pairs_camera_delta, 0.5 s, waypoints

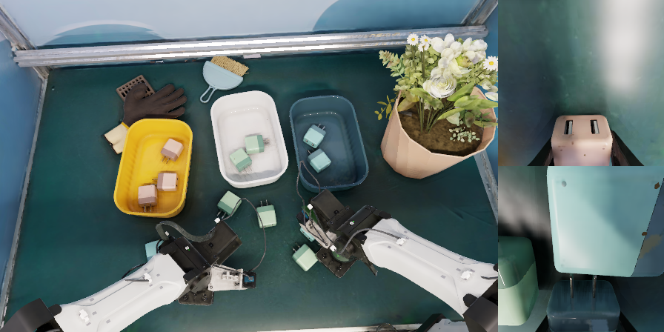R 195 200 815, 4 39 92, 70 -67 25, 45. L -102 253 796, 0 40 92, -6 92 -39, 46. Camera 847, -2 -38 -92

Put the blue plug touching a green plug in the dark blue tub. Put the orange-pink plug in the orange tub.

R: position x=-4 y=-14 z=-33 rotation rx=-0.4 ry=-0.8 rz=+0.4 grip=-19 | L: position x=+0 y=-15 z=-33 rotation rx=+0.4 ry=+0.4 rz=-0.1 grip=-21
